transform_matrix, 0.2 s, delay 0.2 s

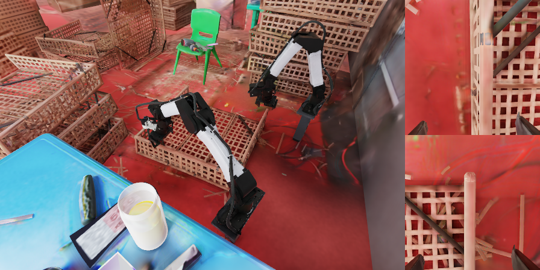R 239 -303 -49, 4 -38 -92, -98 -22 5, 76. L 547 314 -56, 33 7 -94, 21 -98 0, 76. Camera -121 790 738, 45 -57 -69, -78 -62 0
right matrix: 0.218 -0.975 0.040 0.239 -0.899 -0.216 -0.381 -0.303 0.380 0.047 -0.924 -0.049; gripper: 0.076
left matrix: 0.922 0.208 0.327 0.547 0.194 -0.978 0.074 0.314 0.336 -0.004 -0.942 -0.056; gripper: 0.076

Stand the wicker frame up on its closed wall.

right matrix: 0.203 -0.977 0.059 0.246 -0.903 -0.210 -0.374 -0.297 0.378 0.022 -0.926 -0.049; gripper: 0.075
left matrix: 0.917 0.203 0.344 0.553 0.188 -0.979 0.076 0.309 0.352 -0.005 -0.936 -0.055; gripper: 0.075
